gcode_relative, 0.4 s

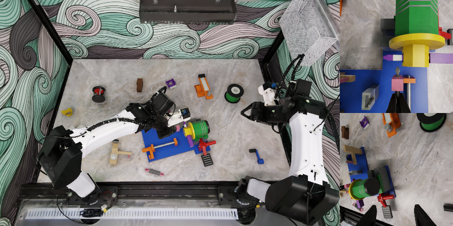R 270 -307 221, 42 41 -81, 0 -89 -45, 50. L 251 -19 129, 18 -48 -86, -96 -28 -4, 5. Camera -90 0 890, 48 -1 -88, 0 -100 1

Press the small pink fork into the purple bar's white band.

T1 G91 G1 X0.0 Y0.0 Z0.0 A0.0 B0.0 C0.0 S49.2
T2 G91 G1 X2.1 Y-2.5 Z1.6 A0.5 B-2.1 C0.0 S0.0
